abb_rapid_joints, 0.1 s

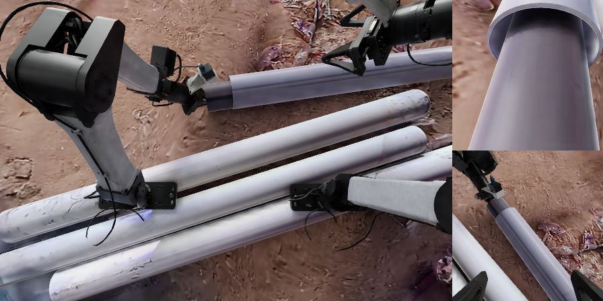R joints -10 85 77 -68 -39 -67, 314 -195 303, 30 59 -75, 88 -47 -1, 93. L joints -10 119 43 4 46 46, 296 74 26, 8 -74 -66, -91 -33 26, 0. Camera 18 32 687, 18 -2 -98, 1 -100 2
T_ROB_R: MoveAbsJ [-9.9,84.8,77.4,-67.7,-39.2,-66.6], vmax, fine, tool0;
T_ROB_R: g_MoveTo 93.4;
T_ROB_L: MoveAbsJ [-10.4,119.2,42.8,3.9,45.9,46.0], vmax, fine, tool0;
T_ROB_L: g_MoveTo 0.0;

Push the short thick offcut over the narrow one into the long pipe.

T_ROB_R: g_MoveTo 94.5;
T_ROB_L: MoveAbsJ [-18.3,120.7,45.1,17.0,45.8,32.7], vmax, fine, tool0;
